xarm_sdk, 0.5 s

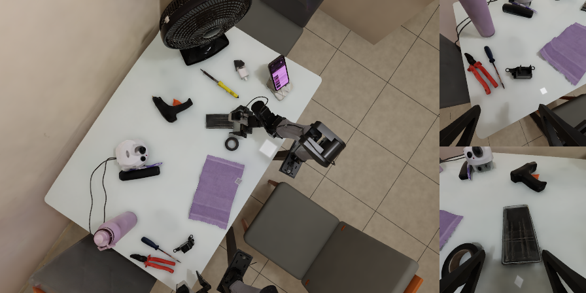R 338 -297 43, 74 38 -56, 41 -91 -7, 91. L 189 380 138, 64 -30 -71, -47 -88 -5, 91. Camera 308 -123 1227, 3 -4 -100, -88 -47 0
right.set_servo_cartesian([338.1, -296.8, 43.3, -172.8, -55.6, 18.6])
right.set_gripper_position(843)
left.set_servo_cartesian([188.9, 380.0, 138.3, -176.1, -44.5, -30.9])
left.set_gripper_position(844)

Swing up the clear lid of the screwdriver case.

right.set_servo_cartesian([359.1, -299.3, 39.1, -178.7, -62.7, 27.5])
right.set_gripper_position(847)
left.set_servo_cartesian([181.2, 371.8, 146.5, -181.0, -44.9, -29.5])
left.set_gripper_position(847)
